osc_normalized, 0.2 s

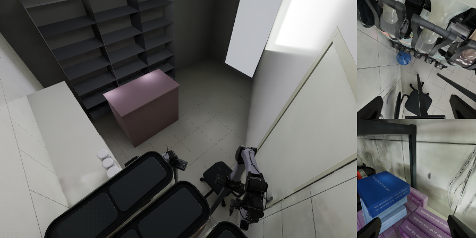R 463 -449 159, 96 25 -9, 25 -97 0, 92. L 278 273 514, 44 -2 -90, -1 -100 1, 92. Camera 554 42 1526, -59 -25 -77, -39 92 0

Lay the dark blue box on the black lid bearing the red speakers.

[0.021, -0.011, 0.008, -0.006, -0.013, 0.008, -1.00, 0.000, 0.000, 0.000, 0.000, 0.000, 0.000, -1.00]
